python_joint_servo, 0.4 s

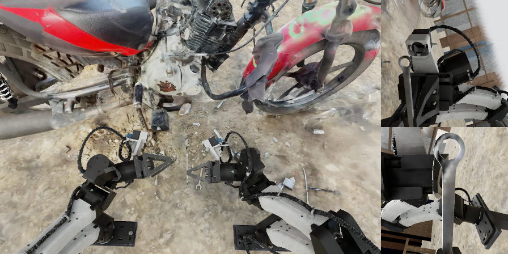R joints 32 65 18 42 -60 68, 159 -11 389, -3 100 -4, 29 -3 -96, 7. L joints -25 41 15 31 50 -76, 173 58 442, 26 -96 6, -31 -3 95, 69. Camera -84 -5 1048, 53 0 -85, 3 -100 2
right.servo_j([0.553, 1.132, 0.309, 0.730, -1.047, 1.193])
right.gripper.move(0.007)
left.servo_j([-0.432, 0.723, 0.269, 0.547, 0.873, -1.332])
left.gripper.move(0.069)

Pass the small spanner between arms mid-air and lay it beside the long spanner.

right.servo_j([0.557, 1.109, 0.294, 0.773, -1.046, 1.197])
right.gripper.move(0.000)
left.servo_j([-0.440, 0.719, 0.257, 0.578, 0.843, -1.337])
left.gripper.move(0.068)
